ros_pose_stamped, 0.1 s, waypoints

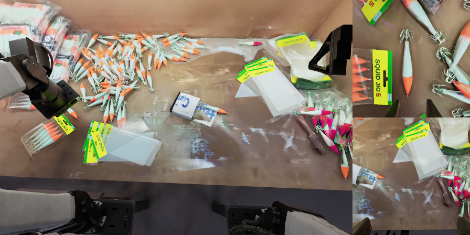R 272 -274 311, 45 -1 -89, 0 -100 1, 93. L 304 368 67, 20 25 -95, 77 -64 -1, 30. Camera 56 -1 549, 42 4 -91, 4 -100 -2
right_pose: {position: {x: 0.2725, y: -0.2739, z: 0.3112}, orientation: {x: 0.973, y: -0.001, z: 0.233, w: 0.003}}
right_gripper: {position: 0.0932}
left_pose: {position: {x: 0.3038, y: 0.3677, z: 0.0671}, orientation: {x: -0.893, y: -0.419, z: -0.147, w: 0.073}}
left_gripper: {position: 0.0297}

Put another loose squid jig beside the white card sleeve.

right_pose: {position: {x: 0.2724, y: -0.2738, z: 0.3112}, orientation: {x: 0.973, y: -0.001, z: 0.233, w: 0.003}}
left_pose: {position: {x: 0.3036, y: 0.3727, z: 0.0571}, orientation: {x: -0.893, y: -0.420, z: -0.145, w: 0.072}}
left_gripper: {position: 0.0305}
